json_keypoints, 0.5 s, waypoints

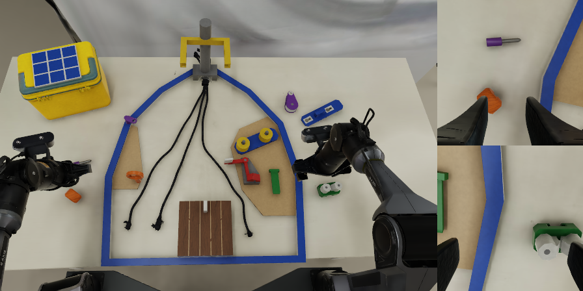R 283 -294 91, -3 -2 -100, 12 -99 1, 90. L 261 352 151, 35 7 -93, 21 -98 0, 30. Camera 9 14 857, 42 -5 -90, -2 -100 5
{"right": {"points": [286.2, -292.3, 211.0, 276.0, -240.0, 90.4, 289.2, -348.7, 91.8]}, "left": {"points": [218.9, 343.4, 262.6, 266.7, 327.7, 150.7, 256.0, 376.8, 150.6]}}

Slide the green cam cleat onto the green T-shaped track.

{"right": {"points": [271.1, -340.8, 200.3, 259.7, -286.2, 80.5, 276.7, -395.3, 80.0]}, "left": {"points": [219.0, 343.2, 262.5, 266.7, 327.5, 150.6, 256.0, 376.7, 150.4]}}
